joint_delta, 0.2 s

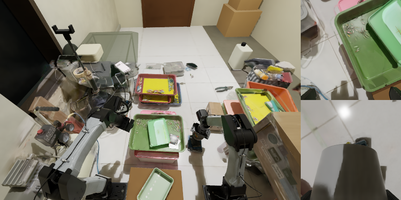R joints 7 124 66 -25 4 37, 379 -275 128, 14 -5 -99, -51 -86 -3, 81. L joints -14 78 75 -62 5 11, 304 222 404, 39 -18 -90, -42 -91 0, 91. Camera -69 48 1041, 65 4 -76, 3 -100 -3

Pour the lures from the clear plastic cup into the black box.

R498507503528538458496 L500500500500500500501
